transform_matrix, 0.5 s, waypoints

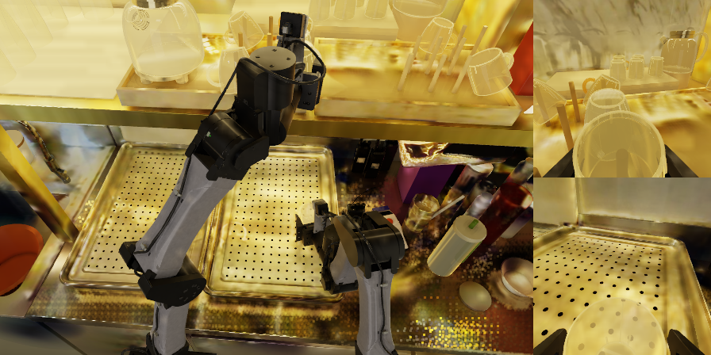R 436 -103 87, 94 29 -18, 30 -95 1, 85. L 367 -22 633, 98 -21 1, -21 -98 -2, 62. Camera -184 -6 940, 67 4 -74, 7 -100 1
right matrix: 0.170 0.299 0.939 0.436 0.059 -0.954 0.294 -0.103 0.984 0.005 -0.180 0.087; gripper: 0.085
left matrix: -0.014 -0.211 0.977 0.367 -0.013 -0.977 -0.211 -0.022 1.000 -0.015 0.011 0.633; gripper: 0.062

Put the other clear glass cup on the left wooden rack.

right matrix: 0.185 0.296 0.937 0.436 0.057 -0.955 0.291 -0.103 0.981 -0.001 -0.193 0.087; gripper: 0.069
left matrix: -0.021 -0.210 0.977 0.367 -0.015 -0.977 -0.211 -0.022 1.000 -0.019 0.017 0.633; gripper: 0.078
